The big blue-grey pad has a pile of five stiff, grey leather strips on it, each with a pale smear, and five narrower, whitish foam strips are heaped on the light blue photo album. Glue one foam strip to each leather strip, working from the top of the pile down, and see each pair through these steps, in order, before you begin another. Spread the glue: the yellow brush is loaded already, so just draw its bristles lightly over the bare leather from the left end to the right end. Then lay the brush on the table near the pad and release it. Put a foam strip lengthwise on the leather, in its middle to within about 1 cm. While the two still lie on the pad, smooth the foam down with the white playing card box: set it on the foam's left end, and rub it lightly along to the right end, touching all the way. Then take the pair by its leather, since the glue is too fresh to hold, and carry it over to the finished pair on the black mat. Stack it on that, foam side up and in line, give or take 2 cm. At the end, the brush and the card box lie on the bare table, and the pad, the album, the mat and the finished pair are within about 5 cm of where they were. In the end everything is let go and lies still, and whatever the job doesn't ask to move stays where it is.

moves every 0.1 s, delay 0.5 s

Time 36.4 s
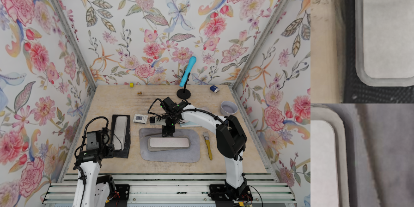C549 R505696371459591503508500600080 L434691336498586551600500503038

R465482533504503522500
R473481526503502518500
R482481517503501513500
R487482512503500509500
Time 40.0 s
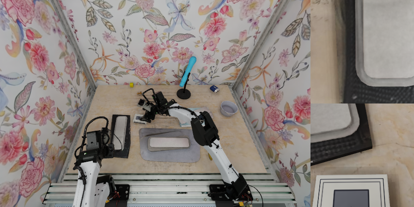C549 R470700401421560515518500598084 L434691336498586551600500503038

R497498503
R497499503
R497499502
R497499502
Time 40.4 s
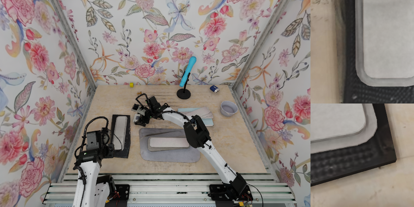C549 R464708400422562512517502599084 L434691336498586551600500503038

R498499502
hold
hold
hold
hold
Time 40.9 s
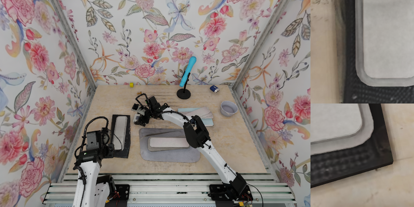C549 R464708400422561514518501598084 L434691336498586551600500503038

hold
hold
hold
R500500500500499500469
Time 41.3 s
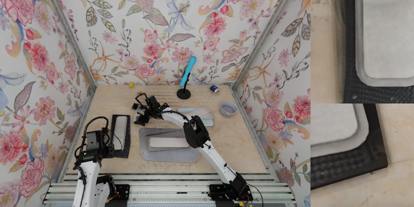C549 R464708401422561514518501598084 L434691336498586551600500503038

R500500500500499500469
R500500499500499500483
R499500499500499500490
R500500499500499500490
R500500499500499500490
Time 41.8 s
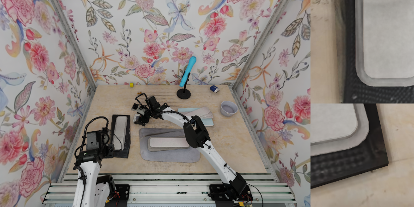C549 R464708401423562514518501598071 L434691336498586551600500503038

hold
hold
hold
hold
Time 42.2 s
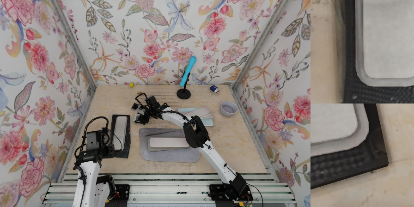C549 R464708401423562514518501598064 L434691336498586551600500503038

R500493499 L506502499501499500500
R500486499500500499490 L513504499502499500500
R499471499500501497490 L524508498504497501500
R499456500501501497490 L531512498504495501500
R503438498502503495490 L535513498506491501500
R509431492501503493490 L534511501508486500500
R522448474499504490490 L533513502509482500500
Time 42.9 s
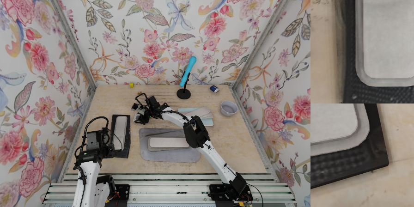C549 R464708401423563513518502598064 L435691336499586551600500502038

R534464460498504489490 L531512504511479500500
R545487448497505487490 L532511506512479500500
R539475455504505494490 L533509508514479499500
R532463464510504499490 L533507509515480498500
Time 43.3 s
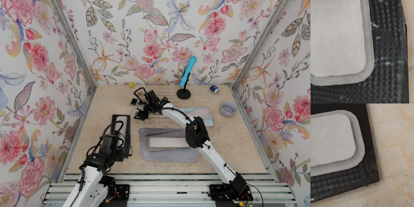C549 R464691402425564515520500598064 L451695333503584554600500493038

R530460468512505501490 L536502511517482496500
R530465468511505501490 L532499513516485494500
R532473465509505500490 L525499512515488493500
R530486468508506499490 L513504510511491495500
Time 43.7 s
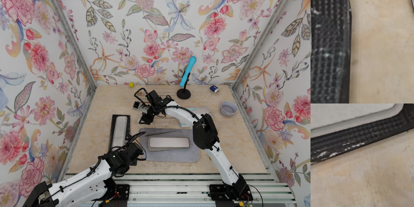C549 R478693383439579508522508597064 L464702331495583555600505501038

R528496471507506499490 L506508508509494497500
R518509483507505501490 L502509507507495498500
R511517493507505503490 L499510505505497500500
R502517504507504505490 L495507502504498502500
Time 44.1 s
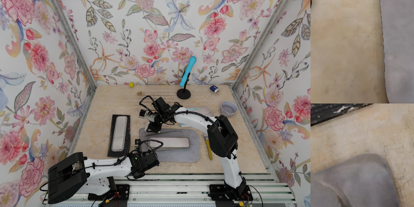C549 R490689369443581511523503597064 L474707331489578561599505512038

R497514508507504506490 L493507500502499503500
R493507510507503506490 L491506497501500504500
R494509509506503505490 L490506497500500505500
R496506507504503503490 L490506496499500506500
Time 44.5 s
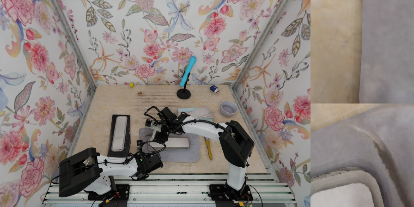C549 R498697358448585512525501597064 L478710334490575565599499517038

R498502505504503503490 L490506496499500506500
R500502504503503501490 L490506496499500505500
R501502502502503501490 L491506496498500505500
R502502502502503500490 L491506496498500504500
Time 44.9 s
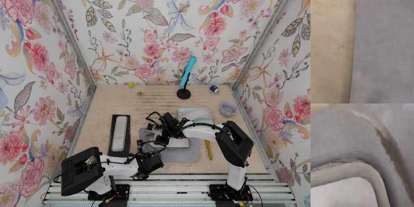C549 R498702359446583516526499597064 L479710334491574567598496518038

R502502502502503500490 L491506496498500504500
R503502501 L491506496498500504500
R503501500 L491506496498500504500
R503501500 L491506496498500505500
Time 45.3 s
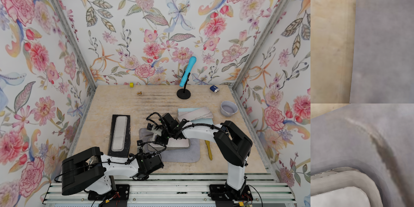C549 R497702360444581517526497597064 L479710335490573568598496518038

R504501500 L491506496497500505500
R504501500 L491506495497500505500
R504501500 L491506495497500504500
R504501500 L491506495497500504500
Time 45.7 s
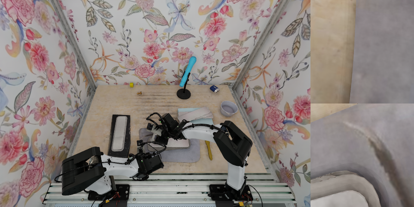C549 R497702360443580518527497596064 L479710335490573568598496518038

R508501499 L491506495497500505500
R512501499 L491506495497500505500
R521501499 L492505495497501505500
R529502498 L492505495497501504500
R539503495499500496490 L492506495497501504500
R546503496498499496490 L492506495497501504500
